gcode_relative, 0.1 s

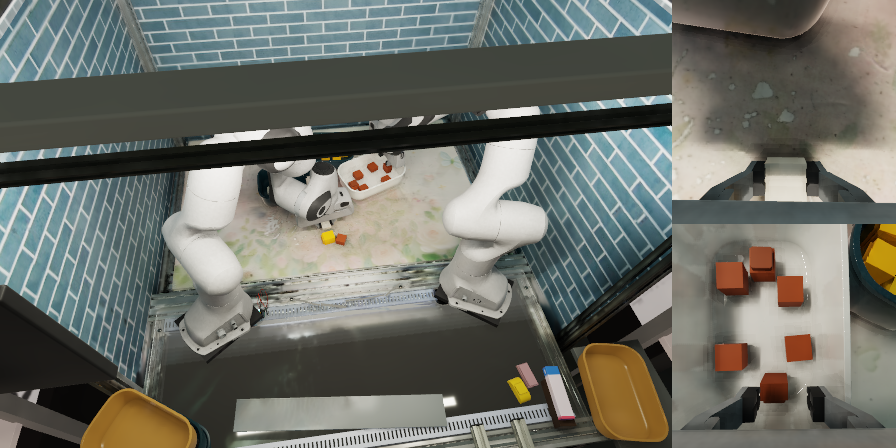R 532 -217 68, 1 1 -100, 94 35 2, 41. L 284 41 21, 1 0 -100, 19 -98 0, 30. Camera -571 113 1191, 59 -8 -81, -13 -99 0

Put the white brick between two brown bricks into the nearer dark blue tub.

T1 G91 G1 X-15.7 Y13.7 Z2.6 A0.0 B-0.2 C-2.7 S52.3
T2 G91 G1 X4.6 Y2.0 Z16.0 A0.0 B0.1 C-0.1 S25.1
